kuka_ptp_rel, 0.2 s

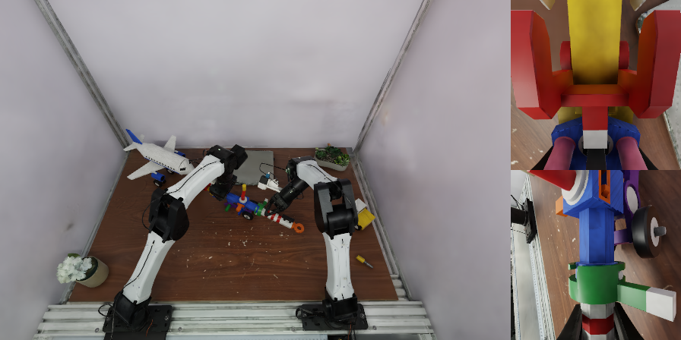R joints 10 128 98 -78 -48 -52, 338 -112 81, -34 69 -64, 68 -30 -67, 28. L joints -33 143 138 -85 -12 -96, 423 70 81, 13 16 -98, 89 -45 4, 52. Camera -120 -53 896, 63 -1 -78, -1 -100 1

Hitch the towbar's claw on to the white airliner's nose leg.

R: PTP_REL {A1 0.15, A2 0.13, A3 0.17, A4 0.10, A5 -0.05, A6 0.22}
R: GRIP(13.9)
L: PTP_REL {A1 0.11, A2 -0.02, A3 -0.07, A4 0.06, A5 0.00, A6 0.12}
L: GRIP(41.4)
